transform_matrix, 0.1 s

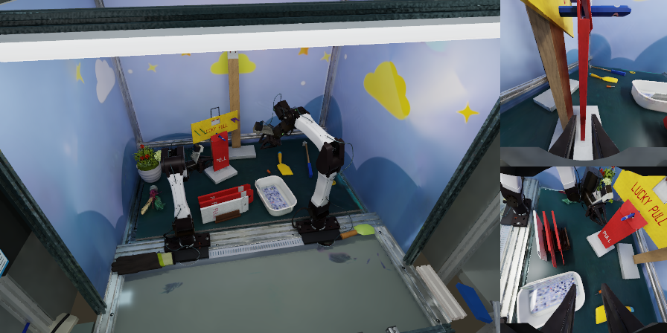R 283 -82 310, 20 66 -72, 97 -5 23, 37. L 429 172 142, 45 -89 -6, -89 -45 -1, 21. Camera -795 143 1051, 77 -12 -62, -15 -99 0
right matrix: -0.110 0.973 0.204 0.283 0.747 -0.055 0.663 -0.082 0.656 0.226 -0.720 0.310; gripper: 0.037
left matrix: 0.018 -0.893 0.450 0.429 -0.059 -0.450 -0.891 0.172 0.998 -0.011 -0.060 0.142; gripper: 0.021

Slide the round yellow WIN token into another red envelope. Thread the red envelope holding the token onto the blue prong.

right matrix: 0.025 0.968 0.250 0.280 0.777 -0.176 0.605 -0.123 0.629 0.179 -0.756 0.293; gripper: 0.041
left matrix: 0.018 -0.893 0.450 0.429 -0.059 -0.450 -0.891 0.172 0.998 -0.011 -0.061 0.142; gripper: 0.022
